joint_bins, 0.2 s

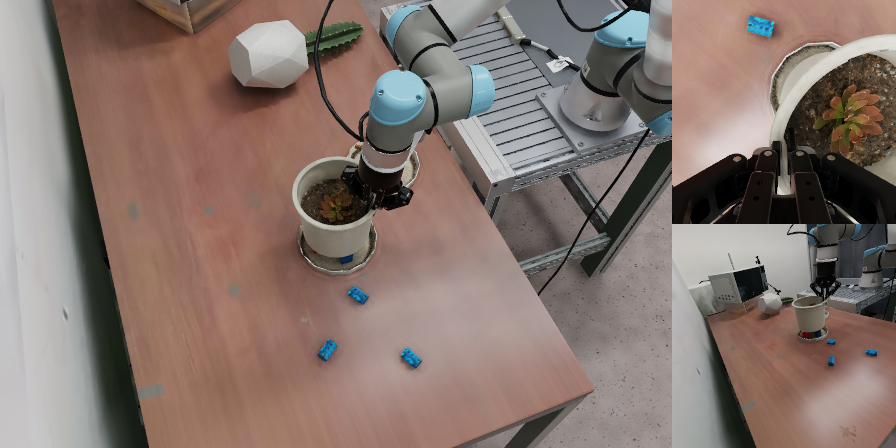R joints 1 -69 102 -127 -93 135, 593 129 171, 5 -6 -100, 71 -70 8, 8. Camera 895 734 1153, -19 -51 -84, -93 36 0

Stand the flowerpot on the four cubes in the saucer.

128 128 130 126 128 128 0
